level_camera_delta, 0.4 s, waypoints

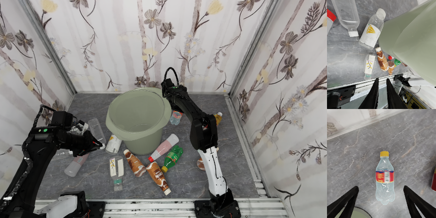R 92 763 654, 18 89 41, 93 -2 -37, 90. L -273 669 341, 52 81 28, 74 -59 32, 13. Camera 869, 2 77 64, 100 -2 0

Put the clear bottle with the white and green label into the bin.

R500500500500500500500 L558608443488525542564
